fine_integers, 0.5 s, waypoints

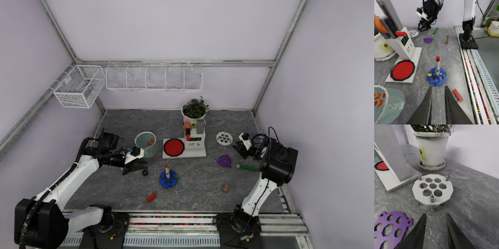R 402 -363 61, 66 66 -37, 71 -70 2, 37. L 207 130 192, 6 -86 -51, -100 -7 0, 20. Camera -132 -64 886, 64 0 -77, 0 -100 0
40245,-36291,6085,-21163,-9114,-14494,3685,20658,12976,19209,16555,-15411,9411,1997

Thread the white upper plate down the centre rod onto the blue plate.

41731,-33279,3386,-21169,-8789,-14256,3589,20665,12970,19213,16569,-15407,9399,1904
